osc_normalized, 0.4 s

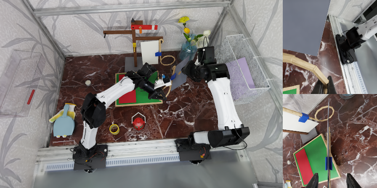R 331 -260 303, 58 17 -80, -41 -78 -47, 44. L 230 -143 204, -40 -77 -50, -88 18 43, 8. Camera -135 4 987, 45 -2 -89, -7 -100 -1

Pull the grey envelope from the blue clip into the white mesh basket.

[0.000, 0.003, 0.005, -0.008, 0.000, 0.007, 1.00, 0.003, 0.000, -0.003, 0.000, 0.000, 0.000, 1.00]
